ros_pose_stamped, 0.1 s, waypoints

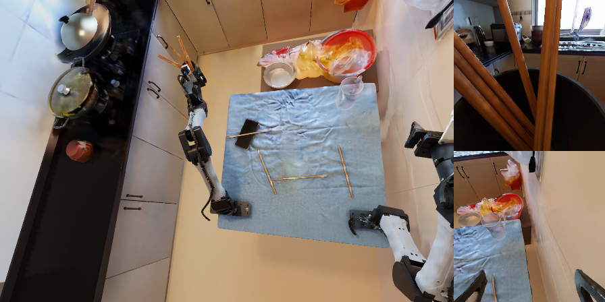R 249 -350 388, 84 -15 -52, -17 -99 0, 93. L 662 516 194, 95 30 -6, 30 -95 -1, 77. Camera 2 4 1060, 25 30 -92, 8 -95 -29
right_pose: {position: {x: 0.2492, y: -0.3504, z: 0.3882}, orientation: {x: 0.868, y: -0.075, z: 0.490, w: 0.042}}
right_gripper: {position: 0.0932}
left_pose: {position: {x: 0.6622, y: 0.5155, z: 0.1942}, orientation: {x: -0.718, y: -0.108, z: -0.678, w: 0.109}}
left_gripper: {position: 0.0766}

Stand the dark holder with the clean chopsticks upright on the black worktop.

right_pose: {position: {x: 0.2493, y: -0.3498, z: 0.3882}, orientation: {x: 0.868, y: -0.074, z: 0.489, w: 0.043}}
left_pose: {position: {x: 0.6280, y: 0.6366, z: 0.1663}, orientation: {x: -0.731, y: -0.158, z: -0.647, w: 0.144}}
left_gripper: {position: 0.0355}
